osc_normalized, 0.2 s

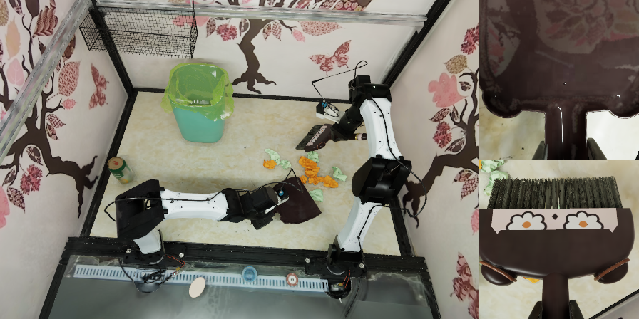R 399 -303 198, 11 10 -99, 80 -61 3, 21. L 146 -70 83, 27 -49 -83, -88 -48 -1, 29. Camera -177 28 983, 51 1 -86, 5 -100 2

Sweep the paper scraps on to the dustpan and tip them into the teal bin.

[0.003, 0.001, 0.004, -0.001, -0.006, 0.000, 1.00, 0.002, 0.003, 0.001, 0.000, 0.000, 0.000, 1.00]
